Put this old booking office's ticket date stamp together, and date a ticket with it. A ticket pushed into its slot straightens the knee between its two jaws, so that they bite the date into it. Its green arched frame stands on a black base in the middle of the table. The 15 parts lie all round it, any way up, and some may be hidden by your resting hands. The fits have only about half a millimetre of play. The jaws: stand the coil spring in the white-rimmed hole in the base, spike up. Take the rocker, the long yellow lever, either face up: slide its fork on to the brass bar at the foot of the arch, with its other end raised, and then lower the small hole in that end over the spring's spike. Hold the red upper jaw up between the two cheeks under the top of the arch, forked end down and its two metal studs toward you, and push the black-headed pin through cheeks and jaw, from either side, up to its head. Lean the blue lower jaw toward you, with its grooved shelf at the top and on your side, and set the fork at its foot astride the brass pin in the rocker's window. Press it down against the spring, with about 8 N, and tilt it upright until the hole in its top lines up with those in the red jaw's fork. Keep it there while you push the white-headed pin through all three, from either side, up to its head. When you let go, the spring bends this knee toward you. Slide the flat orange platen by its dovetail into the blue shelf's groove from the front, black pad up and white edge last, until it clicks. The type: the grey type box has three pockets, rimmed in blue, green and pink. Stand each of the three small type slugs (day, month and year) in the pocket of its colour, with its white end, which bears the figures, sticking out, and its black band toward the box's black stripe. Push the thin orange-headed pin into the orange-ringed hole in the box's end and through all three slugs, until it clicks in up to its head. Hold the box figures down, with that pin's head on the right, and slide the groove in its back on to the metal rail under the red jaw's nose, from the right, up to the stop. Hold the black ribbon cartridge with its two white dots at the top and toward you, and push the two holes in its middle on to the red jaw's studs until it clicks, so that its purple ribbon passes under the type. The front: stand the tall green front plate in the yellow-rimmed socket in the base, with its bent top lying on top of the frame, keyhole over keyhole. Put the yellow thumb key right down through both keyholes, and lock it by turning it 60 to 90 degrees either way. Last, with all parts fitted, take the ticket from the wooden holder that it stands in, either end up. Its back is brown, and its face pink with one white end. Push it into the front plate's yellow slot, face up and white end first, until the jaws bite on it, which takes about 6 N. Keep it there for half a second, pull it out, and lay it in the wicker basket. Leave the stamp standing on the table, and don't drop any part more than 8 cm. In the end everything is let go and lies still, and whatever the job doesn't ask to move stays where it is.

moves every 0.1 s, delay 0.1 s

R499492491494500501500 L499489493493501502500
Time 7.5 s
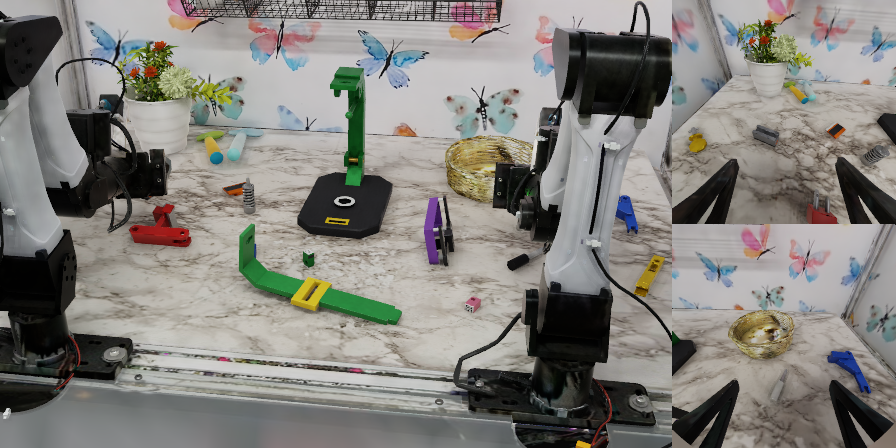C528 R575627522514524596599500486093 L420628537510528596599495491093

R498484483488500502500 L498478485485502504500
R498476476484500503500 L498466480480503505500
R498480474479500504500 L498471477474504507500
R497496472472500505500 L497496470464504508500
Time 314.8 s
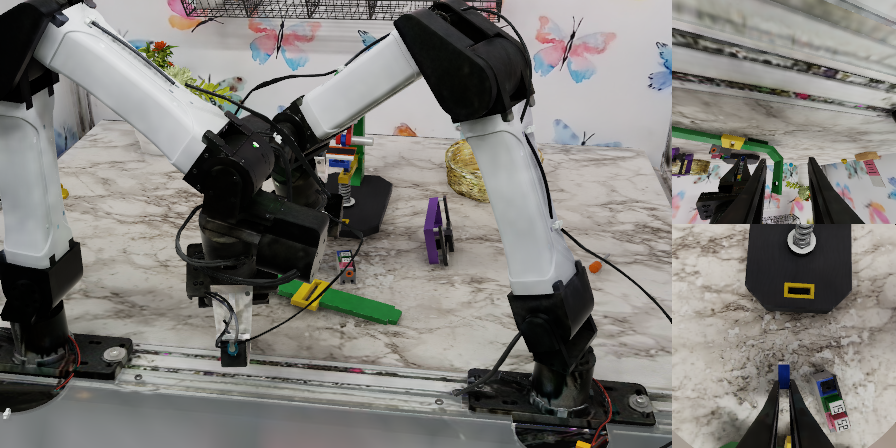C528 R491645501510586549598498482010 L468637454494586550401499490038

R499486501502500503492
R499486501502500503492
R499488501502500503492
R499493500
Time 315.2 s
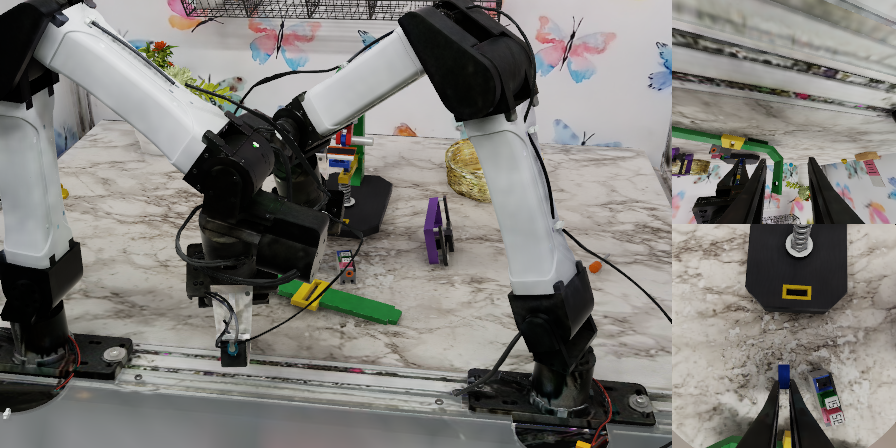C528 R491643501510586550598499482010 L468637454494586550401499490038

hold
R501502500
R501502499
R501502500
R500502499
R501502499
R500502499
R500502500
R500502500
R501502500
R500499499503497498492 L492492496499499500500
R500495498506494496492 L483484492
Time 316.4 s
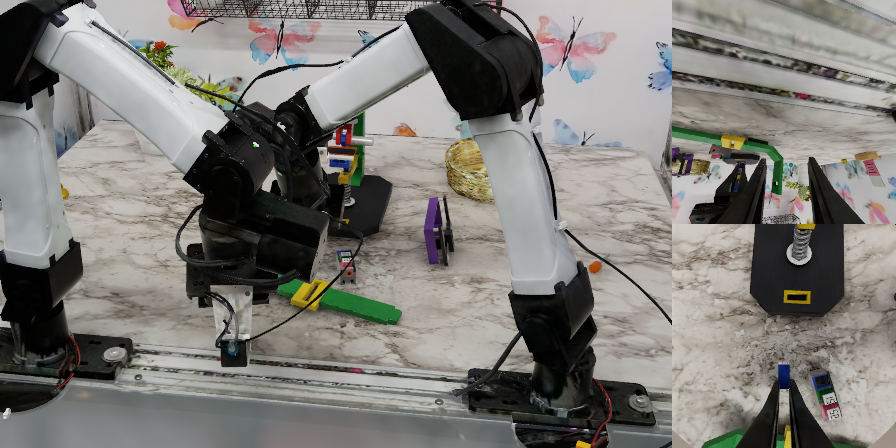C528 R491641501508586550598501482010 L468637454494586550401499490038

R501488499511489493492 L477478488495492497500
R501479502517486492492 L473474486492485495500
R499471504521484491492 L474475489489479494500
R499469506523483491492 L476477491488476494500
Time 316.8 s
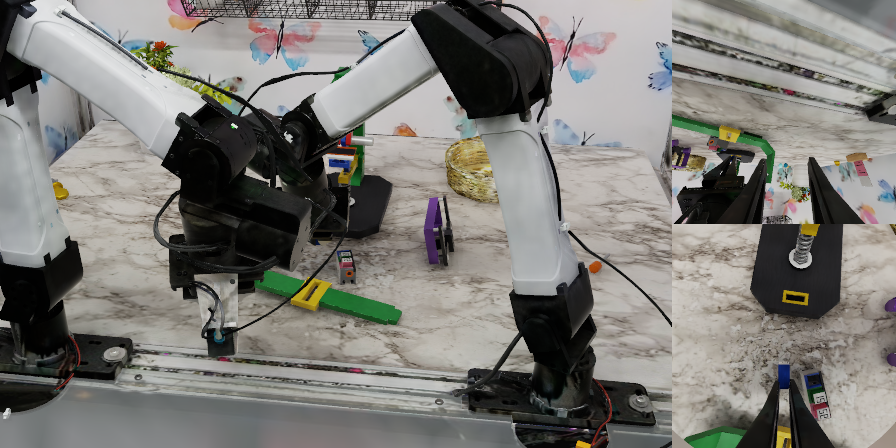C528 R493641500509582557600495492010 L464632451495589546401503484038

R499468507523483490492 L479478496487475494500
R501469507523484490492 L481477499487474493500
R500467507524484490492 L484476504487474493500
R499466507524484490492 L486475506486475493500
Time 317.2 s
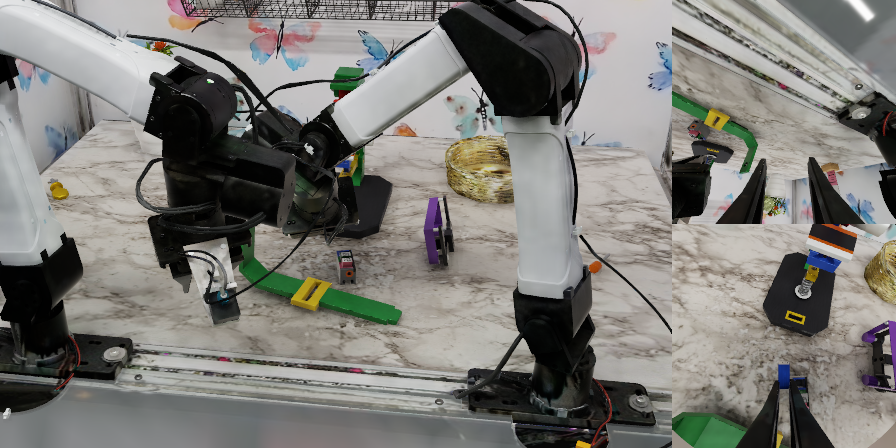C528 R494634500504570571599485508010 L460625450494594535408508462038

R498466506524483491492 L489475510486476493500
R497465506524483491492 L492474512486476492500
R498464506524484492492 L495474514487477492500
R498463507524484492492 L497474516487478491500
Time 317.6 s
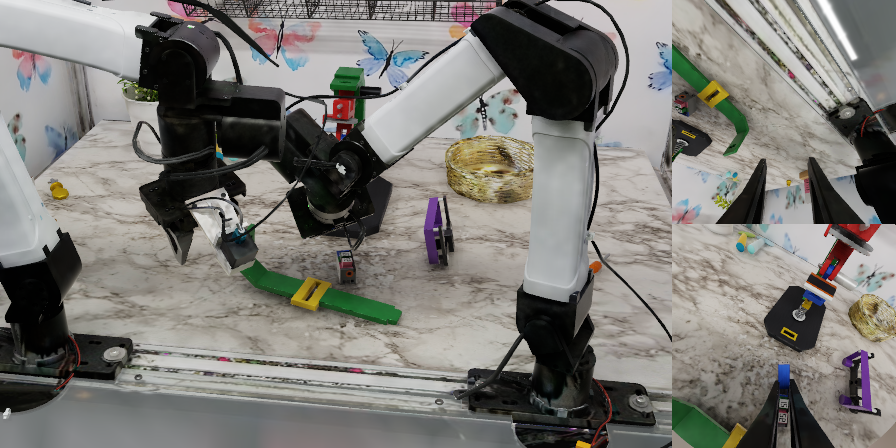C528 R497628500497556583593471522010 L458617454496597522421510439038

R497462507524484493492 L499474519487479491500
R496462506524483493492 L501474521486480490500
R495462506525483493492 L504473523486481489500
R495462506524482494492 L507474523486482489500
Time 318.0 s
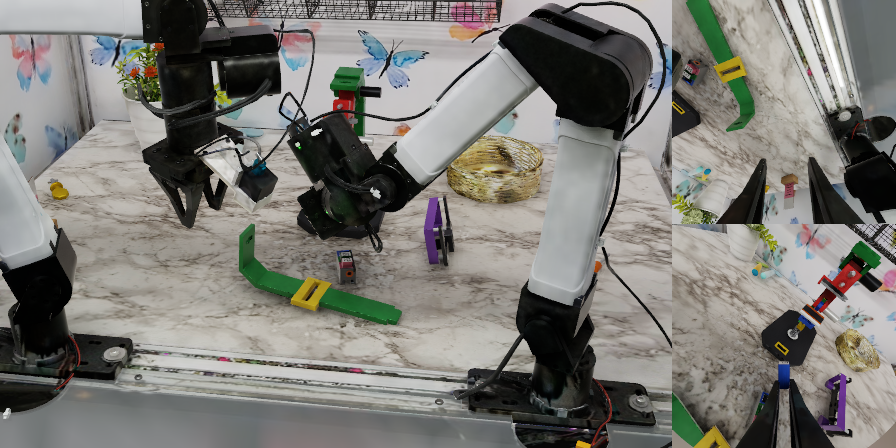C528 R498622500487541590584456532010 L459609463501599511441510420038

R494462506524482495492 L511476524486483489500
R493461504524481495492 L513478525486484489500
R491461503524480495492 L516479527487483488500
R491461502524480495492 L517479528487483487500
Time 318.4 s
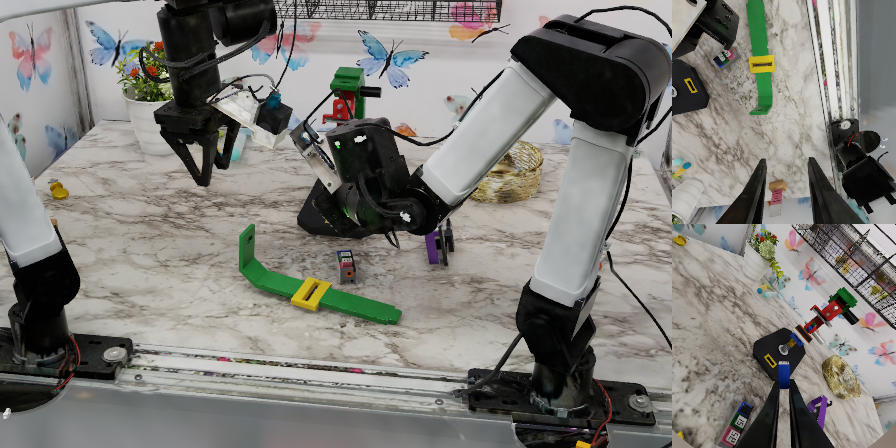C528 R500618501476527593573441536010 L462601474511599502462506408038

R490466501519484498492 L513486516490489489500
R490467500520484498492 L515487517490489489500
R490468500520482498492 L518486520489487488500
R493474500517486499492 L517487517491489489500
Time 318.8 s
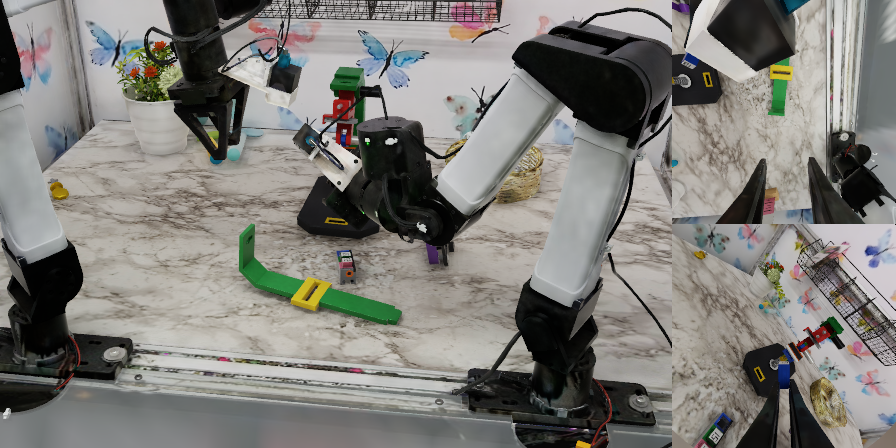C528 R500612502464515592562430536010 L466597483520598496476501403038

R491475499518485498492 L518488521491486488500
R489475498519483496492 L521488522490485486500
R490479499519483495492 L528487529489481484500
R491481499518484496492 L530490533489479483500
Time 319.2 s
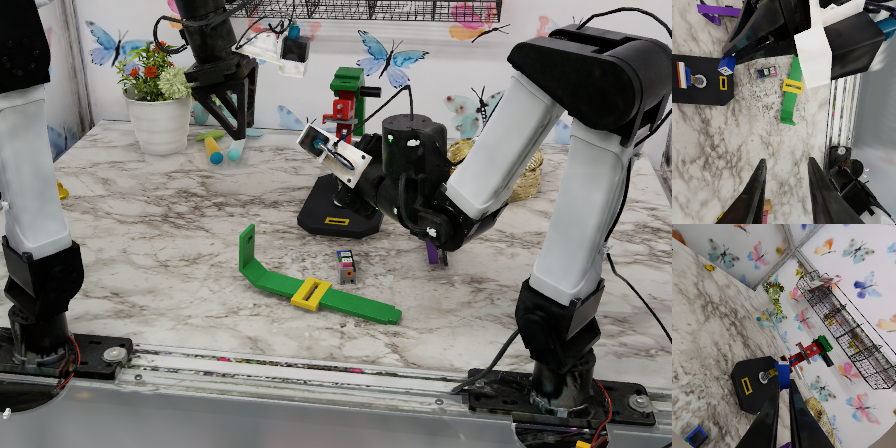C528 R500608503453506588553422533010 L470594491529595492490495401038

R489482497515486498492 L533494528489480482500
R489483496512488499492 L533494524490482482500
R491484496509491501492 L529494519493485484500
R493488497506494502492 L527495515495488486500
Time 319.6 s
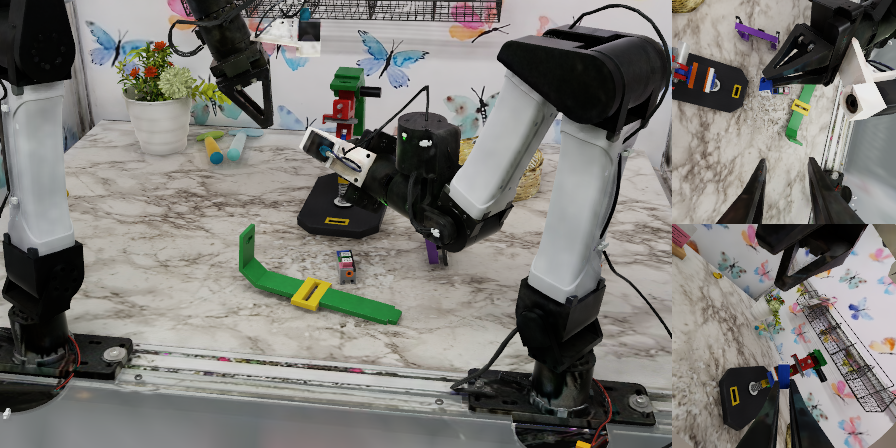C528 R498606504444500583546416530010 L477594499541591490508485401038

R495490498505496502492 L524497511496491488500
R496491498504497503492 L522500509496493490500
R496491499504498503492 L519504506496495492500
R497491499503498503492 L516505505496496493500
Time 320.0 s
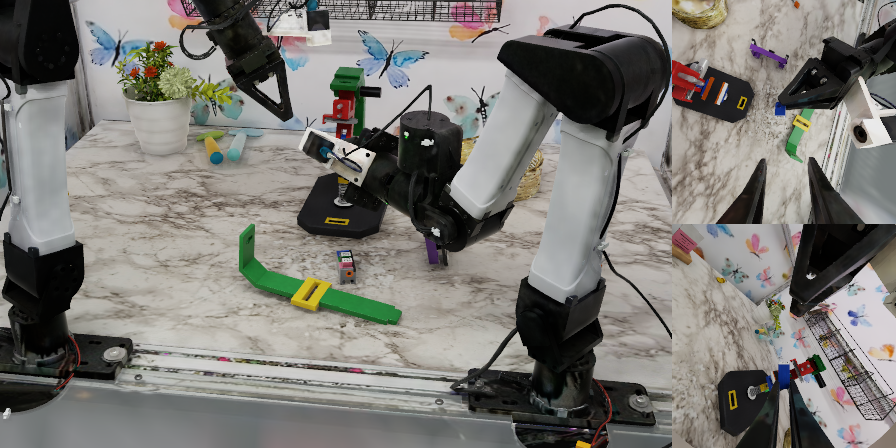C528 R497605503442498581544415530010 L483594502549587492516482403038

R498493500503499502492 L515505503497497494500
R498493500502499502492 L515504502498499495500
R499495500 L516505501499500496500
R499497501 L515505500499500496500
